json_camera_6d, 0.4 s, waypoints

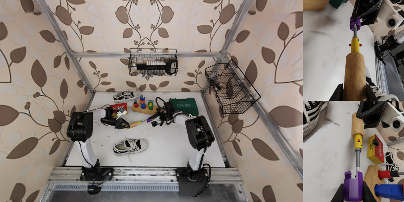R -9 145 919, -87 25 43, -33 -94 -12, 27. L -173 183 899, 95 29 16, 14 6 -99, 30. Camera 912, -1 -63 -77
{"right": {"position": [-0.009, 0.145, 0.919], "rotation": [-0.370, 0.246, -0.896, -0.326, -0.937, -0.122], "gripper": 0.027}, "left": {"position": [-0.173, 0.183, 0.899], "rotation": [0.292, -0.956, -0.016, 0.145, 0.061, -0.988], "gripper": 0.030}}

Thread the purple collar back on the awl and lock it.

{"right": {"position": [-0.009, 0.138, 0.918], "rotation": [-0.380, 0.254, -0.890, -0.309, -0.941, -0.137], "gripper": 0.000}, "left": {"position": [-0.173, 0.183, 0.899], "rotation": [0.292, -0.956, -0.016, 0.144, 0.060, -0.988], "gripper": 0.000}}
